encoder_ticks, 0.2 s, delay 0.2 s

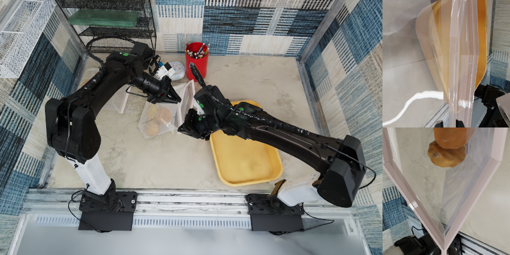R joints 51 85 67 -31 -18 70, 212 42 193, 14 68 -72, -15 -70 -69, 7. L joints -18 104 91 -63 50 -16, 323 65 205, -9 -78 -62, -11 -62 78, 8. Camera -108 20 832, 46 -1 -89, 1 -100 2
2631,3014,2812,1694,1845,2844,7,1843,3228,3079,1335,2612,1870,8

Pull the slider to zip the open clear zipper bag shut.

2636,3013,2807,1696,1844,2860,0,1843,3228,3079,1334,2610,1872,0
